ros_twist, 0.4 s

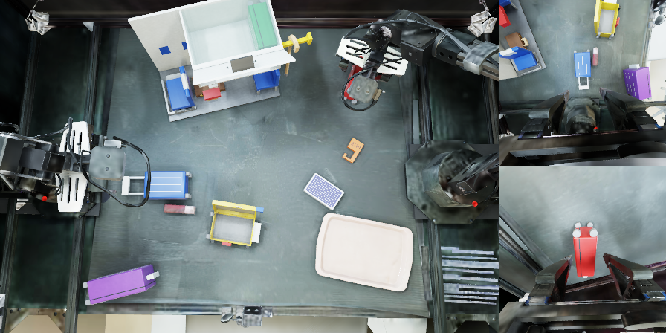R 263 -255 63, 1 1 -100, 34 94 1, 62. L -17 278 205, 1 -30 -95, -100 -1 0, 62. Camera -112 0 867, 17 1 -99, 1 -100 -1

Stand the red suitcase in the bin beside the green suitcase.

right_twist: {linear: {x: 0.002, y: 0.000, z: 0.001}, angular: {x: 0.00, y: 0.00, z: 0.00}}
right_gripper: {position: 0.063}
left_twist: {linear: {x: 0.000, y: 0.000, z: 0.000}, angular: {x: 0.00, y: 0.00, z: 0.00}}
left_gripper: {position: 0.062}
